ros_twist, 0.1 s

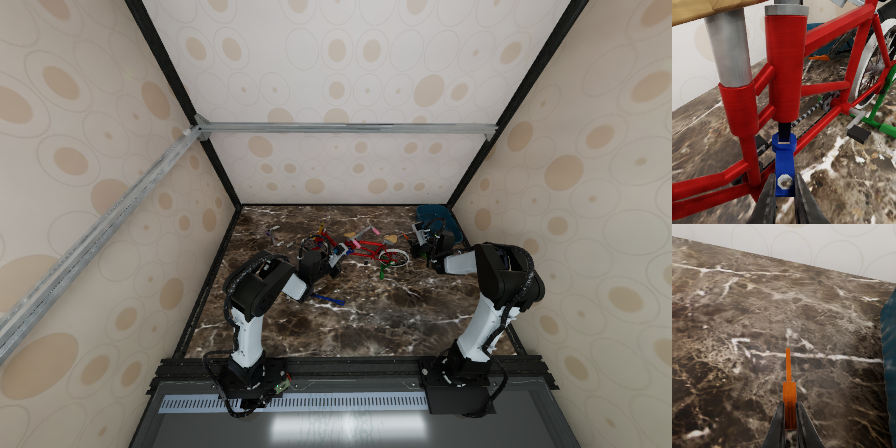R 475 -283 48, 81 29 -52, 36 -93 4, 9. L 379 20 82, 64 -72 -25, -77 -62 -17, 14. Camera -55 63 793, 65 -1 -76, -1 -100 1

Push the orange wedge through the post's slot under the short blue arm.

right_twist: {linear: {x: 0.000, y: 0.000, z: 0.000}, angular: {x: 0.00, y: 0.00, z: 0.00}}
right_gripper: {position: 0.000}
left_twist: {linear: {x: 0.003, y: -0.008, z: 0.012}, angular: {x: 0.00, y: 0.00, z: 0.00}}
left_gripper: {position: 0.000}
